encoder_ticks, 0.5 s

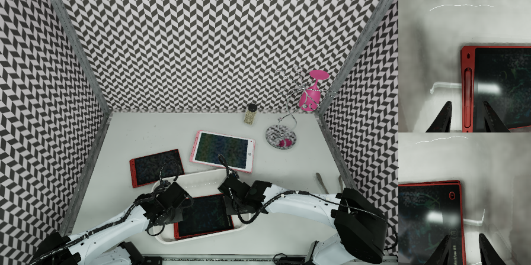R joints 56 92 54 -36 8 48, 202 -50 41, 27 15 -95, 13 -98 -11, 33. L joints -44 62 33 -44 -9 -52, 168 176 47, 29 -9 -95, 15 -98 14, 34. Camera -120 75 882, 63 0 -77, 1 -100 0
2682,3090,2658,1642,2139,2590,33,1552,2755,2424,1549,1949,1455,34

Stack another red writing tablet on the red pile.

2686,3090,2658,1642,2139,2591,33,1555,2756,2417,1549,1939,1457,33
